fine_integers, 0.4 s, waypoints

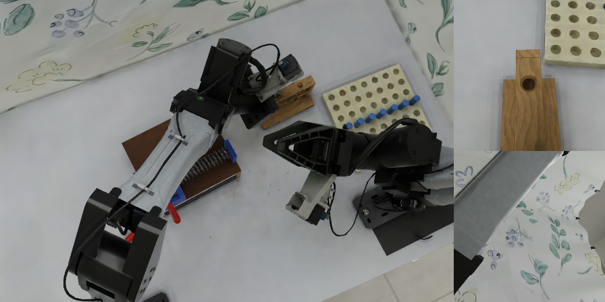R 150 -59 313, 35 83 44, -52 -21 82, 36. L 279 -146 100, 1 -74 -67, -100 -1 0, 1. Camera 44 70 899, 21 -10 -97, -43 -90 0
14993,-5865,31313,-87,13856,20316,3569,27943,-14620,9999,17353,-17280,7667,107

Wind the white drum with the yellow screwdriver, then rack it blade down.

15009,-5874,31318,-77,13851,20308,3682,28082,-14863,12871,17367,-17273,7644,0
